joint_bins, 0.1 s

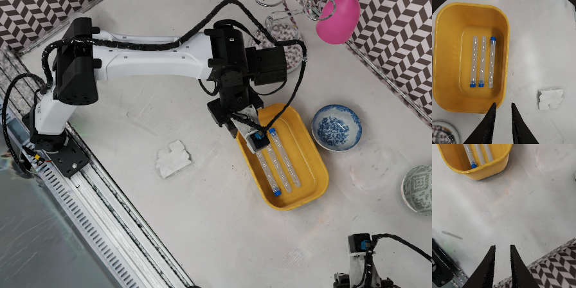R joints -21 90 71 -66 -18 -75, 292 -358 135, 18 26 -95, 81 -58 -1, 25. L joints -33 124 112 -72 23 69, 335 8 119, -14 -38 -91, -97 25 5, 25. Camera 148 -133 900, 16 19 -97, 76 -65 0

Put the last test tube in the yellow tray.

128 128 128 128 128 128 67 128 128 128 128 128 127 69
